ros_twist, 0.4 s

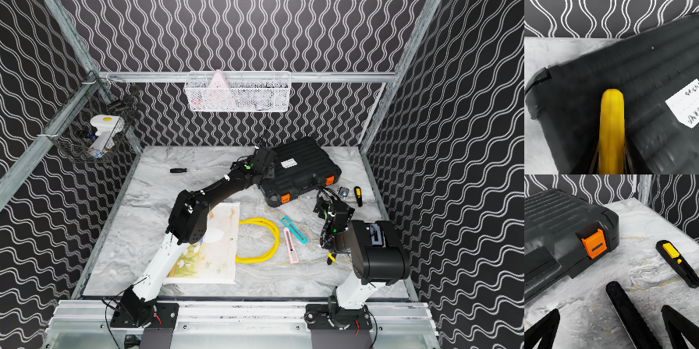R 390 -347 65, 88 -23 -41, -29 -95 -10, 92. L 550 -75 95, 74 -18 -65, -12 -98 13, 20. Camera -120 -68 882, 62 1 -78, 1 -100 0

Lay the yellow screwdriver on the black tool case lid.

right_twist: {linear: {x: 0.000, y: 0.000, z: 0.000}, angular: {x: 0.00, y: 0.00, z: 0.00}}
right_gripper: {position: 0.092}
left_twist: {linear: {x: 0.001, y: -0.001, z: -0.001}, angular: {x: 0.00, y: -0.01, z: 0.00}}
left_gripper: {position: 0.000}
